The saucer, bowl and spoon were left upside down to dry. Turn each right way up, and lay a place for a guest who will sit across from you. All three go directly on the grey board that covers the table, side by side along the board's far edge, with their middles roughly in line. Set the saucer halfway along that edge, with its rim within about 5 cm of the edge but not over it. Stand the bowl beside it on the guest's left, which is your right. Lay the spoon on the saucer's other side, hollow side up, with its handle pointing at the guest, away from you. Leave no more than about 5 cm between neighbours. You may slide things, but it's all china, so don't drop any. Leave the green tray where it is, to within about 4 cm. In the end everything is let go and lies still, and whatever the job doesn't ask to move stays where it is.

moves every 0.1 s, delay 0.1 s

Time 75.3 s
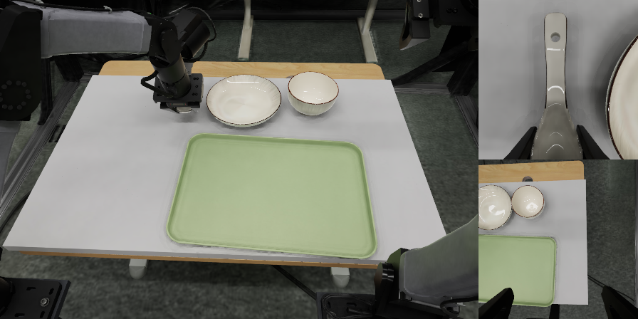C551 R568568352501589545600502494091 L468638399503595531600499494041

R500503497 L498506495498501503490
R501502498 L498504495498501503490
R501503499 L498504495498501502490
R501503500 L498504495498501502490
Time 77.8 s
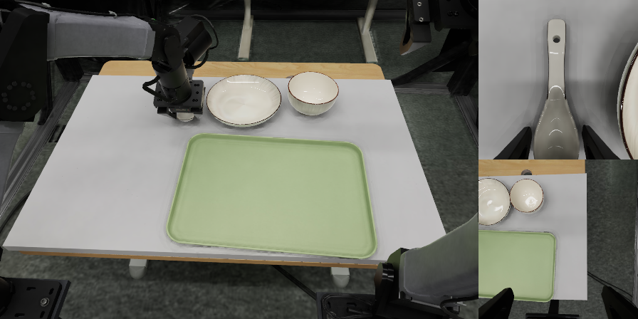C551 R568569351501590543600502494091 L467639397500596528600502493053

L493436496
L488421496503499498500
L473411496504499497538
L460407497505499496538
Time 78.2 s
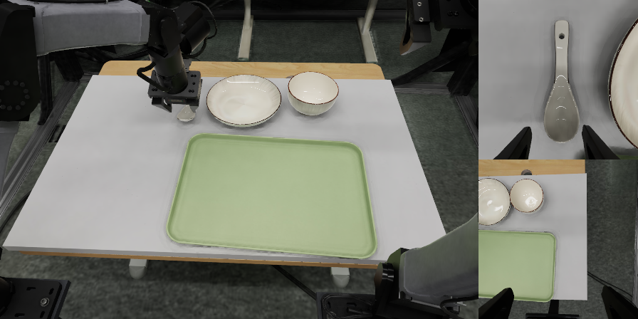C551 R568569351501590543600502494091 L466626396500596528600503492072

L442414496504499496520
L432421496504499495500
L430429489503501495500
L432435481503502495500
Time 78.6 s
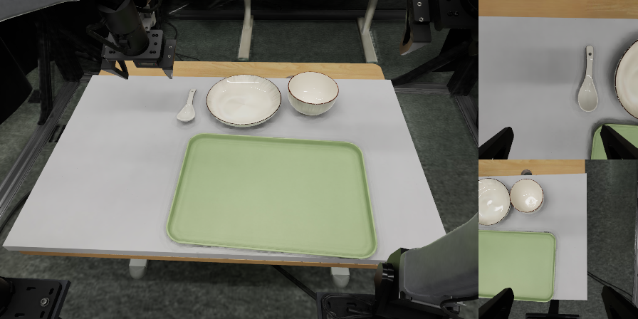C551 R568569351501590543600502494091 L445604398501594534600501496091

L434442471502504495500
L437446466502504495500
L439448459504504496500
L442448455505505496500
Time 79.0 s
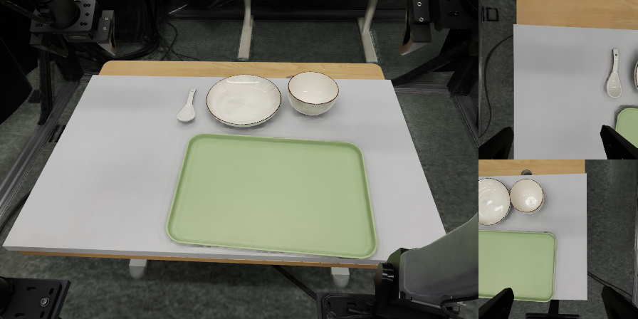C551 R568569351501590543600502494091 L422588392501593537600500498091

L447451447506505497500
L450452443507505497500
L458458440507506498500
L464462440507506498500
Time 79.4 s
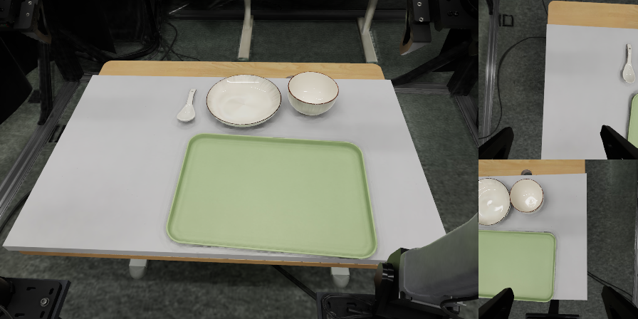C551 R568569351501590543600502494091 L402574378500590544600500498091

L477472448506506498500
L486479456505506498500
L498487471503506497500
L504492483502505497500
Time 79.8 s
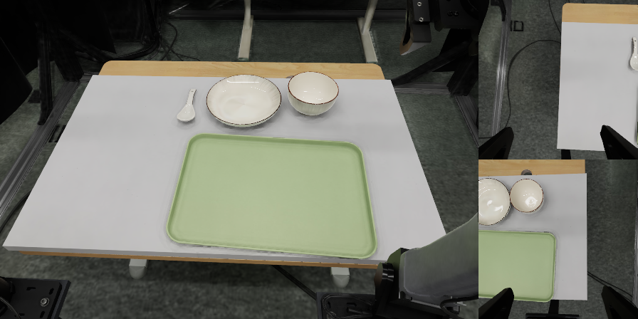C551 R568569351501590543600502494091 L392568365499588548600503497091

L507494491502504496500
L507494493502503496500
L507493493502502496500
L506493493502502496500
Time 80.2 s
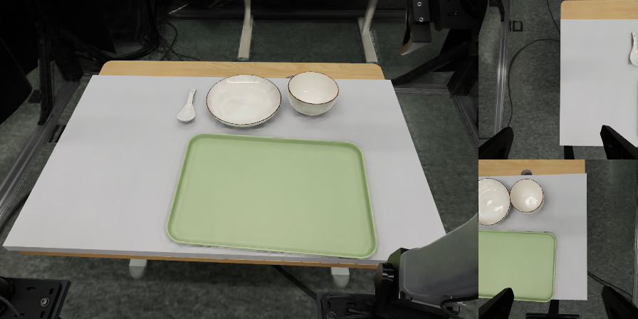C551 R568569351501590543600502494091 L393568365500588547600503494091

L506493494503502496500
L506493494503502496500
L506493494503501496500
L506493494503501495500
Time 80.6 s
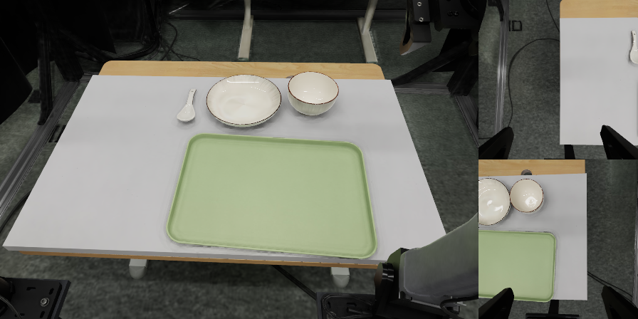C551 R568569351501590543600502494091 L393568364501588547600503493091

L506493494503501495500
L506493494503501496500
L506493494503501496500
L506493494503501496500
L505493494503501496500
L505493494503501496500
L505493494503501496500
L505493494503501496500
L506493494503501496500
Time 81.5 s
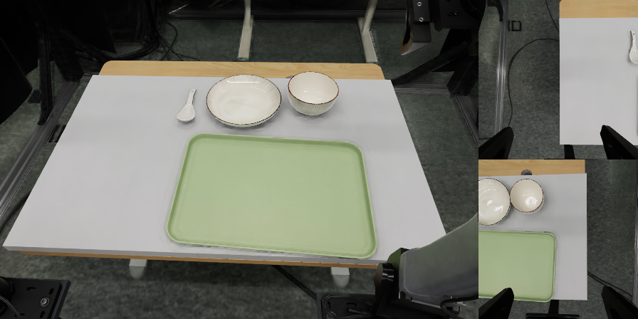C551 R568569351501590543600502494091 L393568364501588547600502493091

L505493495503501496500
L504494496502500497500
L503496497
L503496497
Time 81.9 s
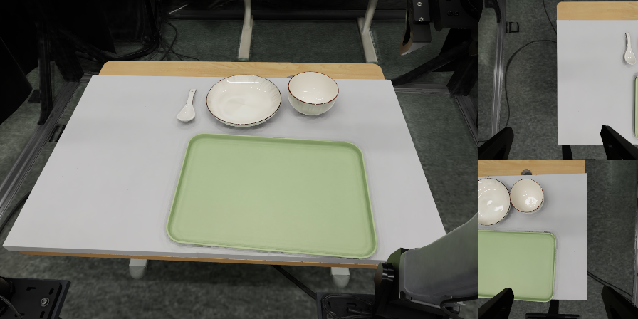C551 R568569351501590543600502494091 L394567364503588548600500493091

L502496497
L502496497
L502496498
L502496498
L502496498
L502496498
L502496498
L502496498
L502496498
L501496498
L501496499
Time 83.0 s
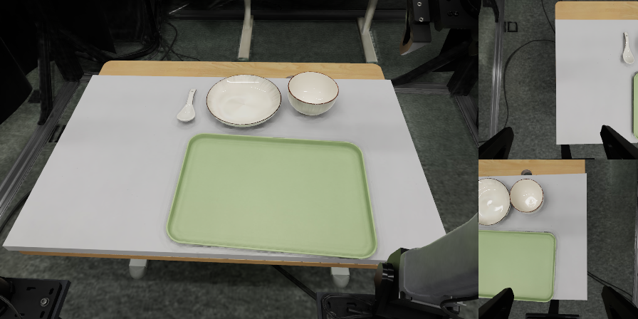C551 R568569351501590543600502494091 L394567363504587548600499492091

L500497499
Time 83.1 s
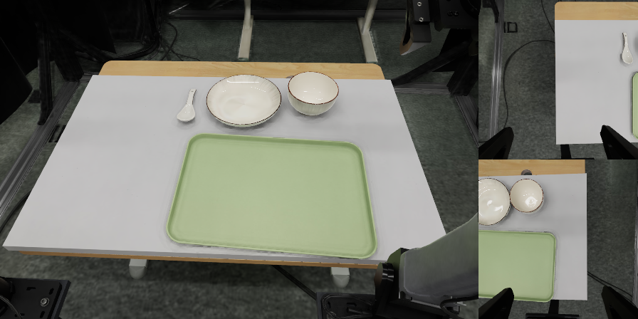C551 R568569351501590543600502494091 L394567363505587548600499492091

done
